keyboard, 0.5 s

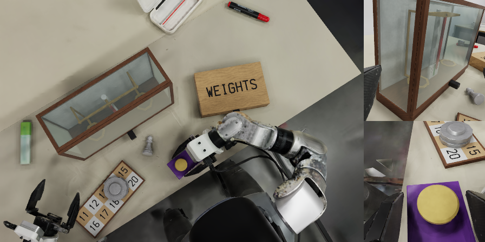R 2 872 47, -73 44 -52, -57 2 82, 49. L -275 799 -17, 33 -10 94, 94 -10 -34, 82. Camera 952, 0 98 18, 100 0 0

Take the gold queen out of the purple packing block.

R> a1 f1 x21
